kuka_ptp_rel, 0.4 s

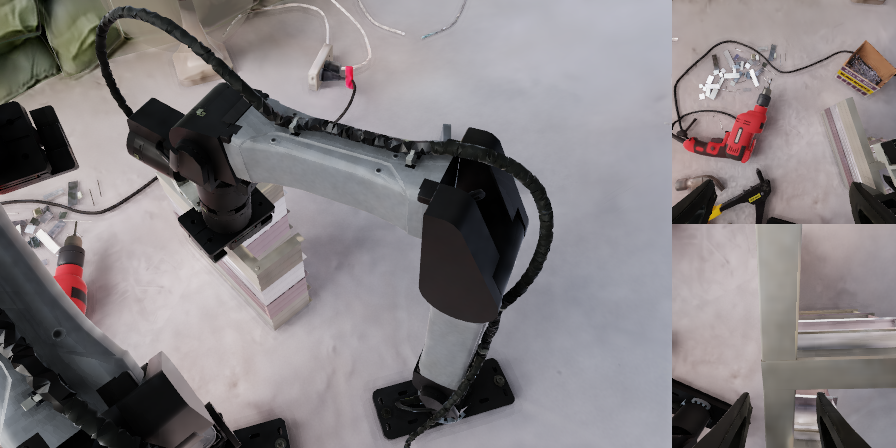R joints 48 96 89 -72 2 17, 238 82 178, 16 11 -98, 50 -87 -2, 49. L joints 26 78 110 -89 7 11, 254 265 362, 54 13 -83, 22 -98 -1, 93. Camera -123 31 712, 55 -15 -82, -26 -96 0

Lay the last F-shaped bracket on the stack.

R: PTP_REL {A1 -9.45, A2 -4.23, A3 1.90, A4 -5.88, A5 -1.34, A6 -6.95}
R: GRIP(49.7)
